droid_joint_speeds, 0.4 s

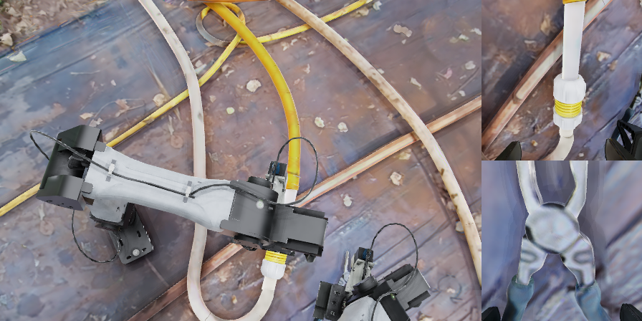R joints 2 110 69 -50 1 -45, 328 -184 17, -3 -1 -100, 74 -67 -1, 89. L joints -40 92 77 -67 -6 -90, 251 8 149, 17 -1 -98, 76 -64 14, 64. Camera 150 -75 1003, 13 25 -96, 89 -45 0

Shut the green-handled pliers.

[0.00, 0.00, 0.00, 0.00, 0.00, 0.00, 0.07, 0.00, 0.00, 0.00, 0.00, 0.00, 0.00, 0.31]
